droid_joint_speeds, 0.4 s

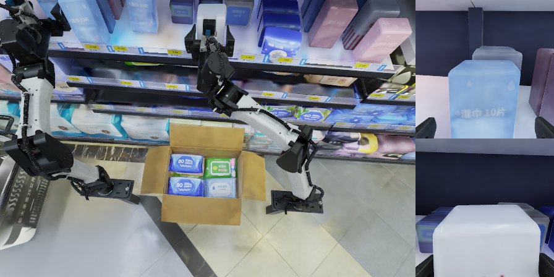R joints 59 122 126 14 57 -18, 408 0 488, 98 0 18, 0 -100 3, 93. L joints 20 86 85 10 15 -4, 466 518 489, 99 7 16, 7 -100 2, 93. Camera -149 -21 966, 39 1 -92, 7 -100 2

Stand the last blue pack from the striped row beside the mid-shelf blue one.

[0.15, -0.21, -0.30, 0.19, 0.14, -0.11, 0.00, 0.00, 0.01, 0.01, -0.01, 0.01, 0.00, 0.00]
